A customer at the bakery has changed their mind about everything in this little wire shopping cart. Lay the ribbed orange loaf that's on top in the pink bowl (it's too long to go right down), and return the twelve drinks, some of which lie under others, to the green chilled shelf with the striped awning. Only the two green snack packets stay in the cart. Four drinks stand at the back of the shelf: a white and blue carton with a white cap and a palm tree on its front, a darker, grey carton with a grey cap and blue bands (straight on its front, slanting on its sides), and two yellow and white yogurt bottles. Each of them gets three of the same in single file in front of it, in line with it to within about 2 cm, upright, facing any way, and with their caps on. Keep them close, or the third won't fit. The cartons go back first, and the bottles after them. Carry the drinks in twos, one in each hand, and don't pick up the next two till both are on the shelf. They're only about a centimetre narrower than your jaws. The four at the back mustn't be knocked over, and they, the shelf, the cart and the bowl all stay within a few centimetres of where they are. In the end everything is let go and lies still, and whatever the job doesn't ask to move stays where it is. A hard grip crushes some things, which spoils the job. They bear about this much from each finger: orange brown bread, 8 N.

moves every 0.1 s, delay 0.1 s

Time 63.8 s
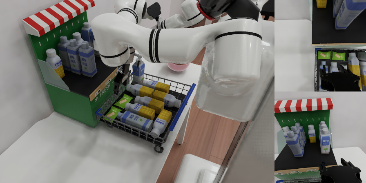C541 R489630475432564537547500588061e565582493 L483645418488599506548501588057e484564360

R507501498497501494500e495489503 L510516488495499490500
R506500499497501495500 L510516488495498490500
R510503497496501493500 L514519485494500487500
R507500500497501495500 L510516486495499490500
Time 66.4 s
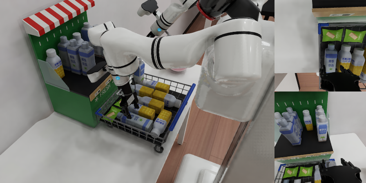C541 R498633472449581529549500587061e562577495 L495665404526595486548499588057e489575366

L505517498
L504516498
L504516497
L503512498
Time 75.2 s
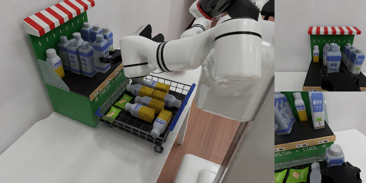C541 R499664472440570539556502583049e571596487 L466619439415530543545501589049e496582373

R500501501501501500460
R501501501501500500460
R501495501
R501490501
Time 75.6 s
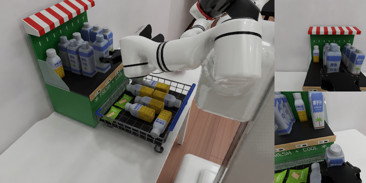C541 R500664472440570539556501583048e572597486 L466619439415530543545501589049e496582373

R499482502
R497477503
R498473503
R498471502
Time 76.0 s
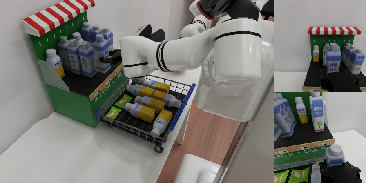C541 R500656472441570539556501583048e571595488 L466619439415530543545501589049e496582373

R498481502
R498492502
R499498503
R499498503
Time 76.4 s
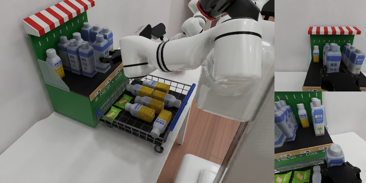C541 R500652472440570539556502583048e569593488 L466619439415530543545501589049e496582373

R499498502
R499498502
R498498501
hold
hold
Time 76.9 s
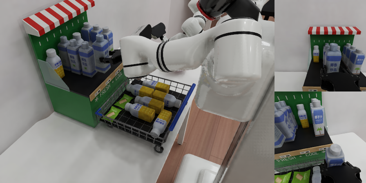C541 R499652473440570540556501583048e569593488 L466619439415530543545501589049e496582373

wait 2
R498491499 L500504501
R497483497500499499490 L500508501
R494473494500498498490 L501512502
R493467494 L500512501
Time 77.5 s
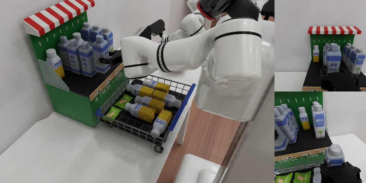C541 R498646472441571540555499583048e566590488 L465621439414529542545500590049e497583372

R493473495499499500490 L500509501e502510493
R494474495499498499490e484480502 L500509501e503511492
R494470496500497499490e481474503 L500511501
R490465496501497501490 L500511501
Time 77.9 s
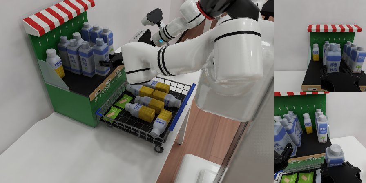C541 R495633470441571538553499585048e560583489 L465624439414529542544501590049e498586371

R484472502501496501490 L499510502
R476477508500494502490 L498509502
R478482510500496503490e506478515 L498507502e502508493
R479495511500498503490e508486512 L496506503e501508492
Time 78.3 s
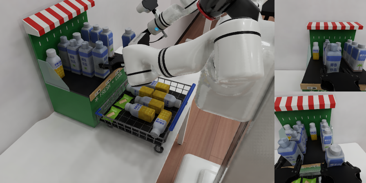C541 R487623472437569535548500588048e558576492 L464627440414529543545501589049e499588370

R479506511500497502490 L495506503
R481509512500498501490 L495504503
R489506508 L497502502
R490504505 L497503501
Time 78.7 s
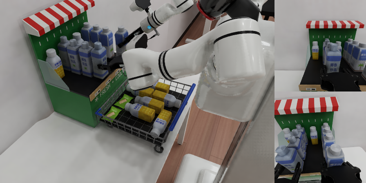C541 R480625476434568533545500589048e560573495 L462628441414529543545501589049e499589369

R490505505 L498504501
R491505505 L498504500e501506494
R492505504 L499503500e501506494
R493504502 L500504500
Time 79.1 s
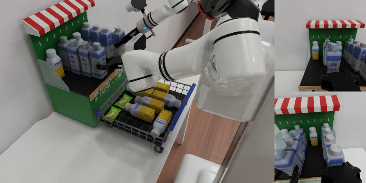C541 R476627479434568533545500589048e561573495 L461629441414529542545501590049e499590368

R496505501 L500504502
R497507500 L500505502
R498508500 L500505501
R498507499 L501505500
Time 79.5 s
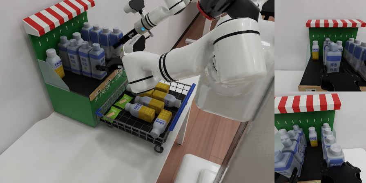C541 R475629479434568533545500589048e561574495 L460630442414529542544501590049e500591368

R499504498 L501503501
R500502498e501497502 L502502501e501504496
R500501498e501496502 L502501501e501504496
L501502500
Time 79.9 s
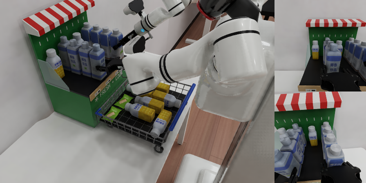C541 R475629479434567534545500589048e561574495 L460631442414529542544501590049e500592367

R500501498 L501502501
R500501498
hold
hold
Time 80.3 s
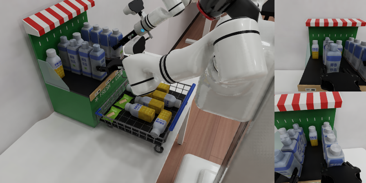C541 R475630479434568533545500589048e561574495 L461631442414529543545500589049e500592367

hold
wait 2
R500500500500499501514 L500500500500501500514
R500500500500499501514 L500500500500501500513
R500500501500500500512 L500499499500500500511
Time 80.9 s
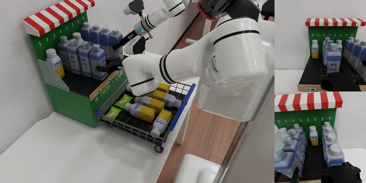C541 R474629479433567532544501590059e561574495 L461630442415529543545500589059e500592367

R502502501 L501503498
R501502501 L501502499
hold
hold
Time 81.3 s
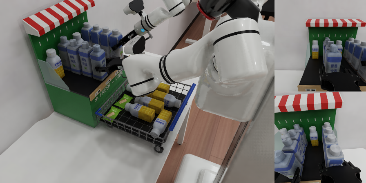C541 R474629479433567532544501590061e561574495 L461631442415529543545500589061e500592367

R508498497 L508497496
R515494493 L517493491
R520492491 L521493492498500496500
R523491491499500499500 L520494494496500491500
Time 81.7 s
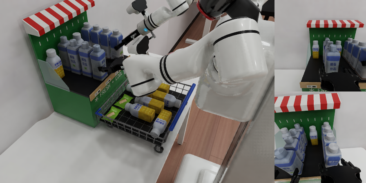C541 R479627477433567533544501590061e562573496 L466629439415532542545501589061e501592367

R529496499498500496500 L520506498495500486493
R532499506497500494500 L521520501493500484493
R532504514497501492492e521481517 L524525500493500484500
R530507517496500491492e525478518 L527524499494500485500
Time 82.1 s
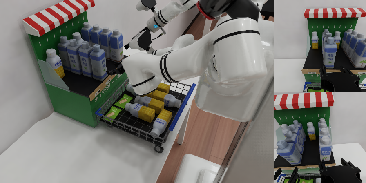C541 R492627478440574530545500589059e568570500 L475636438424553538545501589055e501592369

R522506514497500493495 L521517498495500489500
R521509514496500492500 L518515498495500489500e498493507
R525513514494499490500 L520516497494500487500e496489508
R521511516495502492500 L515511498495500490500
